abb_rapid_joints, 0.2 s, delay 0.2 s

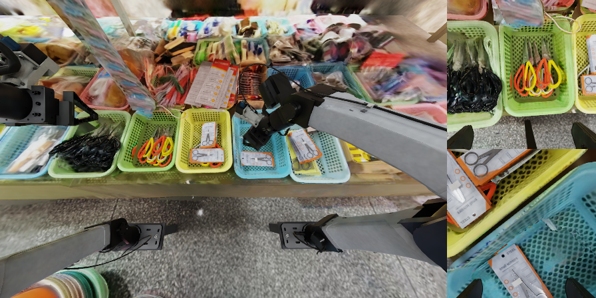R joints 26 94 75 -48 -10 -25, 327 -113 155, 25 33 -91, 80 -60 0, 75. L joints 13 78 99 -85 7 12, 277 353 328, 47 -2 -88, -2 -100 2, 92. Camera 54 -11 575, 46 0 -89, -1 -100 -1
T_ROB_R: MoveAbsJ [26.5,94.4,74.6,-48.2,-10.5,-24.8], vmax, fine, tool0;
T_ROB_R: g_MoveTo 75.2;
T_ROB_L: MoveAbsJ [13.2,77.7,99.4,-84.7,7.2,12.1], vmax, fine, tool0;
T_ROB_L: g_MoveTo 92.2;

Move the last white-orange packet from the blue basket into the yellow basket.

T_ROB_R: MoveAbsJ [17.5,91.2,64.3,-47.2,-21.5,-51.5], vmax, fine, tool0;
T_ROB_R: g_MoveTo 74.5;
